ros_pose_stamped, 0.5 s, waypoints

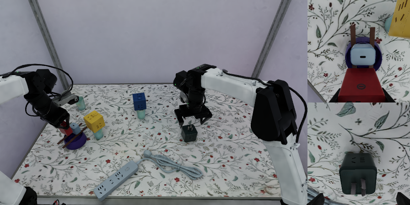R 348 -138 91, 0 0 -100, 23 -97 0, 93. L 308 390 126, 17 -7 -98, -47 -88 -2, 48. Camera -162 1 650, 76 3 -65, 2 -100 -2
right_pose: {position: {x: 0.3481, y: -0.1379, z: 0.0906}, orientation: {x: 0.993, y: 0.117, z: -0.001, w: 0.001}}
right_gripper: {position: 0.0926}
left_pose: {position: {x: 0.3079, y: 0.3901, z: 0.1261}, orientation: {x: 0.965, y: -0.244, z: 0.093, w: 0.015}}
left_gripper: {position: 0.0475}

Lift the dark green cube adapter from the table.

right_pose: {position: {x: 0.3479, y: -0.1376, z: 0.0868}, orientation: {x: 0.993, y: 0.116, z: -0.001, w: -0.001}}
right_gripper: {position: 0.0938}
left_pose: {position: {x: 0.3018, y: 0.3884, z: 0.1221}, orientation: {x: 0.966, y: -0.244, z: 0.082, w: 0.021}}
left_gripper: {position: 0.0321}
